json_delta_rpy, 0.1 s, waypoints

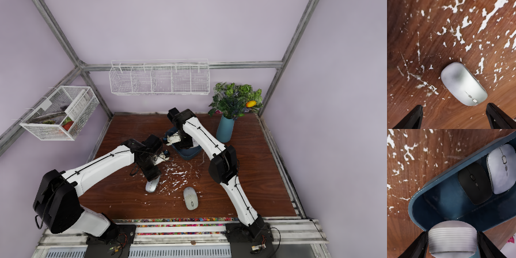R 404 -21 124, 17 -2 -99, 97 18 16, 58. L 255 153 90, 8 1 -100, -81 -59 -7, 79. Camera -46 -59 798, 63 0 -78, -1 -100 0

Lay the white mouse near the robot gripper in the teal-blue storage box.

{"right": {"position": {"x": 6.5, "y": 2.8, "z": -0.2}, "rotation": {"roll": 1.6, "pitch": 0.1, "yaw": 11.9}, "grip": 0.41}, "left": {"position": {"x": -1.5, "y": -0.6, "z": -5.8}, "rotation": {"roll": -2.0, "pitch": 1.3, "yaw": 22.7}}}
